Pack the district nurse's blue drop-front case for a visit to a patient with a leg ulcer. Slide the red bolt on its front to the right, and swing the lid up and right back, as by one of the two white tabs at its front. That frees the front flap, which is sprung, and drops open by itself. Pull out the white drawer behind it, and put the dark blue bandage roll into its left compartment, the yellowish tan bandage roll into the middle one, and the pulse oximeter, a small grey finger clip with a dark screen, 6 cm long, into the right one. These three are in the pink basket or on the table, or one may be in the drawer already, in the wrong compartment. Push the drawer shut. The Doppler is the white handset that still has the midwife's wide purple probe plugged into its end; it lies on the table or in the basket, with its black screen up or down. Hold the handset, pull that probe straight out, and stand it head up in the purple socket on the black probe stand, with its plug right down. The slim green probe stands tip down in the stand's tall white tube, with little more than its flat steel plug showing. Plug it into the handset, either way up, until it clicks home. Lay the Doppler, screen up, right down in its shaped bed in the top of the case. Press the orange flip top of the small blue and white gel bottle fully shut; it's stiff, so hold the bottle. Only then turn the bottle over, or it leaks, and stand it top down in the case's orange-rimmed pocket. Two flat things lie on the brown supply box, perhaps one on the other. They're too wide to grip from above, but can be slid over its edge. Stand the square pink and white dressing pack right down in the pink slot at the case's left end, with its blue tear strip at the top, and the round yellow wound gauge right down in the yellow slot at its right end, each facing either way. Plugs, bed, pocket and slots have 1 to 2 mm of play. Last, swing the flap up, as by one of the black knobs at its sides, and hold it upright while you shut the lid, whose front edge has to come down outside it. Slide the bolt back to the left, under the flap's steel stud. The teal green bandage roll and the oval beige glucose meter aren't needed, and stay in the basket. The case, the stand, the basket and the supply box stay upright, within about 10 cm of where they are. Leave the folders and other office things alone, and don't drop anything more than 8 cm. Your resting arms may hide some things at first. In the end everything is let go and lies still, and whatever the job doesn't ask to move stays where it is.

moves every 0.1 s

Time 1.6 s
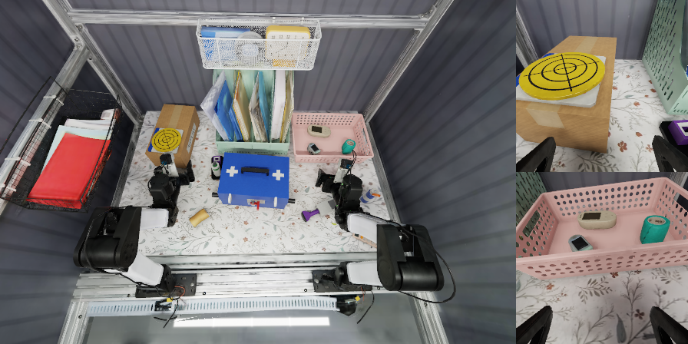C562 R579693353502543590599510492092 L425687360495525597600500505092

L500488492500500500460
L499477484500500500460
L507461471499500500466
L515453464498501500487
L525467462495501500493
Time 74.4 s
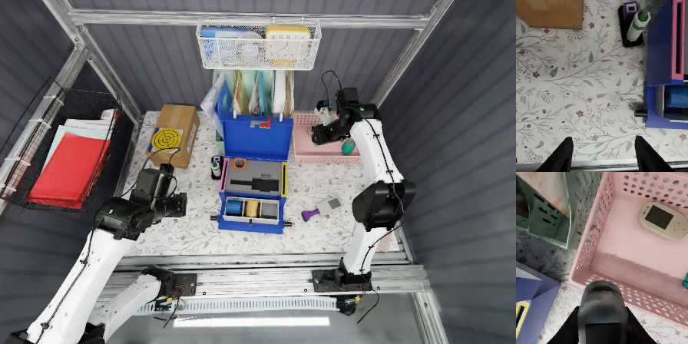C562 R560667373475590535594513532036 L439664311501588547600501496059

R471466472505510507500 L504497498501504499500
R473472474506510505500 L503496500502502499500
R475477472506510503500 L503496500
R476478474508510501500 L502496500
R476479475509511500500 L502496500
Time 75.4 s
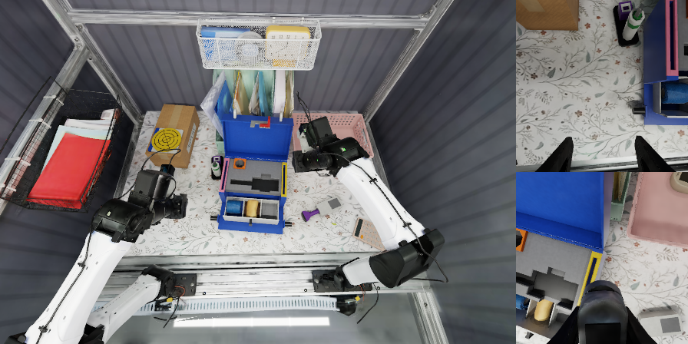C562 R538660343480589542597512519036 L440663310503588548600500494059

R479489476509512498500
R479491476509512498500
R488490487508511499500
R488492488507511499500
R487495484506512498500
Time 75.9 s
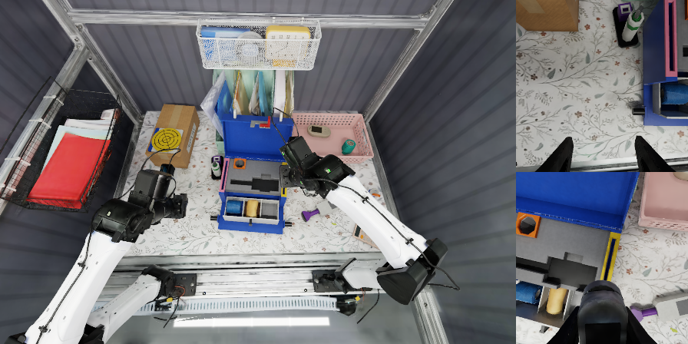C562 R529660331488587547599507513036 L440663310503588548600500493059

R482499476505512497500
R487498481505509498500
R491502484503511499500
R490508484501512498500
R485513479500512498500
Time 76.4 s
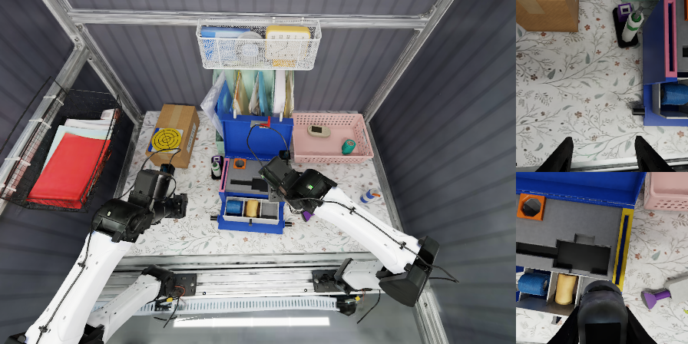C562 R521663320493588547600504506036 L440663310503588548600500493059

R486512484500509498500
R492522492496509498500
R495529497494510498500
R493535497492509499500
R493529497493506500500
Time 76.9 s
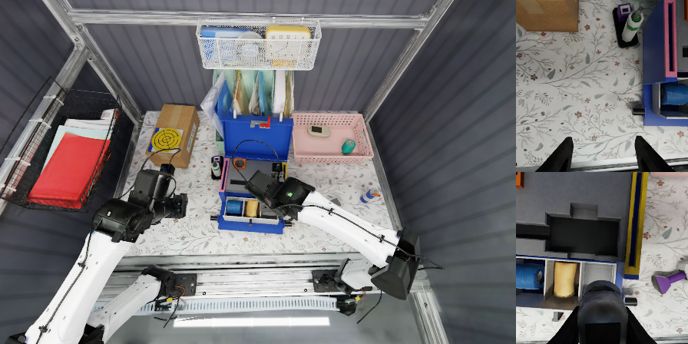C562 R518674314500592539600500499036 L440663310503588548600500493059

R492523499494505502500
R492518502495504503500
R493519503495504502500
R494519503495503502500
R495516504496503501500
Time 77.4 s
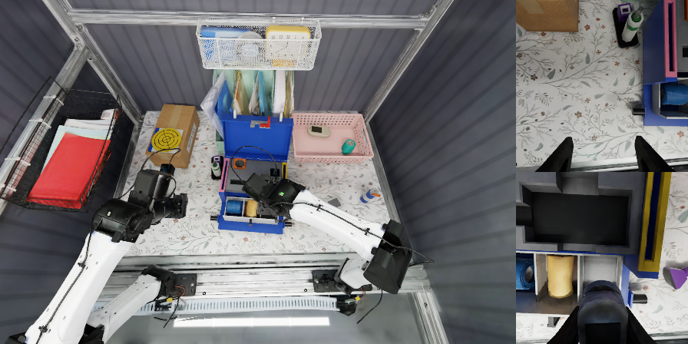C562 R516682312501595530600501496036 L440663310503588548600500493059

R496512504497503502500
R496510504498503501500
R497510504498502501500
R497511504498502501500
R497511504498502501500
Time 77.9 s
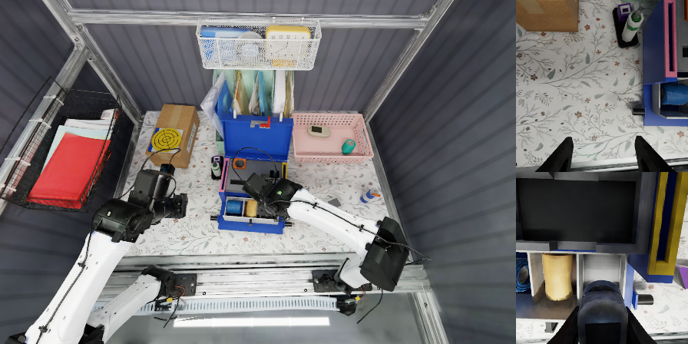C562 R515686312500597526600502495036 L440663310503588548600500493059

R497508505
R497505505
R498503505
R499502505
R499502505
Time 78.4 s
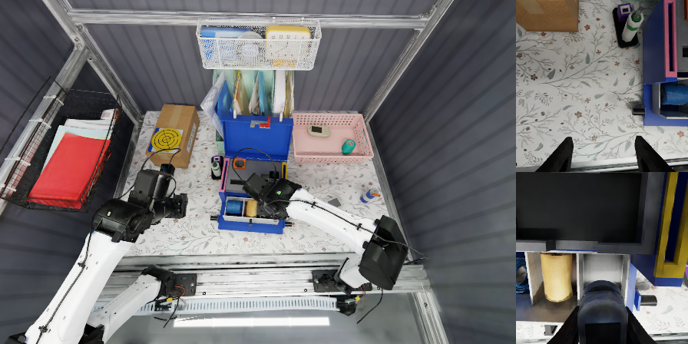C562 R515687312499597524600503494036 L440663310503588548600500493059

R499501505
R499501505
R499500504
R499498504
R499497503
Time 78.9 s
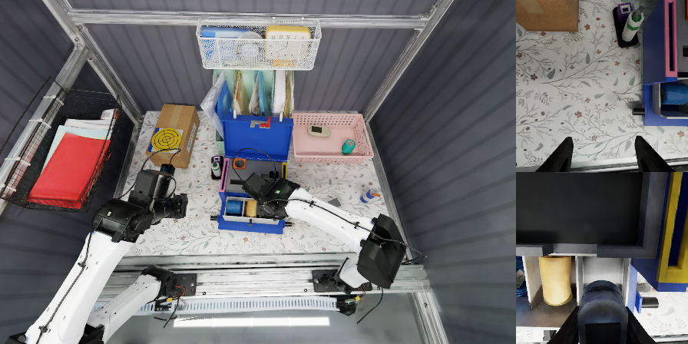C562 R515688312500597524600502493036 L440663310503588548600500493059

R500497503
R499497503
R499497503
R499497502
R499498501
hold
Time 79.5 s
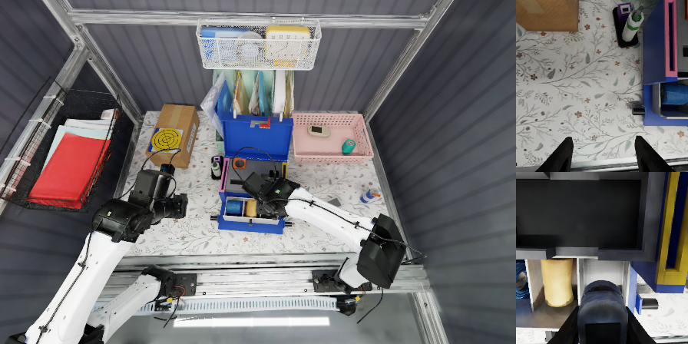C562 R515687313499597525600502493036 L440663310503588548600500493059

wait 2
R499509505500501500500
R498519510
R499526510
R501529506500501500500
R502522500
R502520499
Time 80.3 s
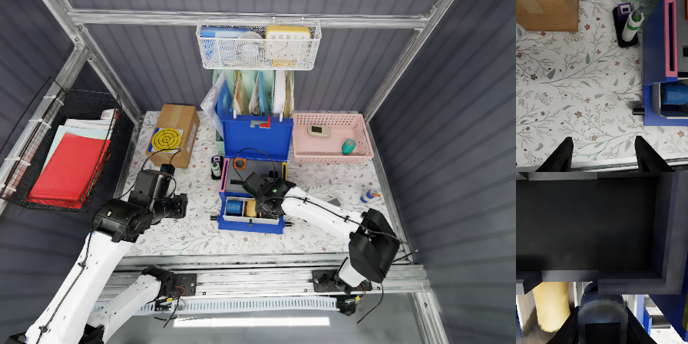C562 R514694316500597526600503490036 L440663310503588548600500493059

R501518499
R503520498
R504517497
R504515497
R504515496
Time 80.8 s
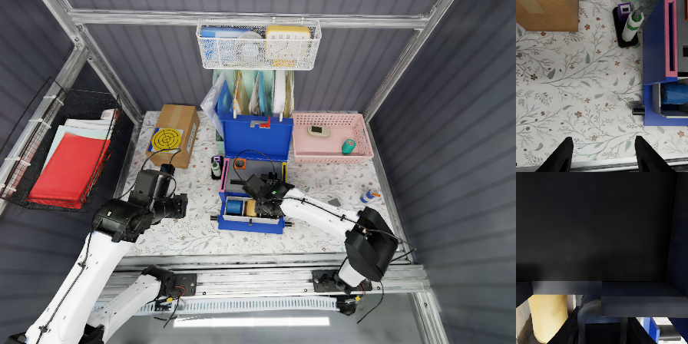C562 R514698317499596527599504490036 L440663310503588548600500493059

R505517496
R505518496
R505518496
R505514496
R505511496
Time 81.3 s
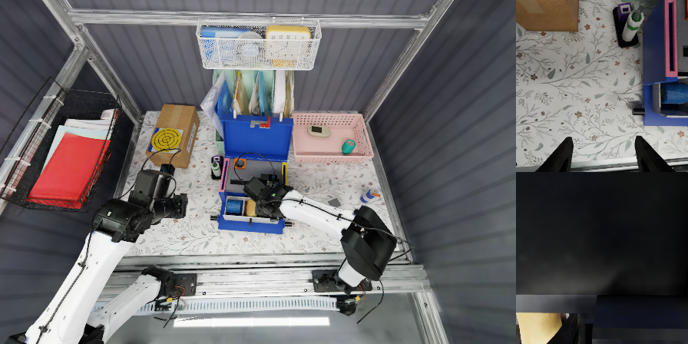C562 R514701316499596527599504490036 L440663310503588548600500493059

R505508496
R505508495
R505508495498499498500
R505506496
R503504498
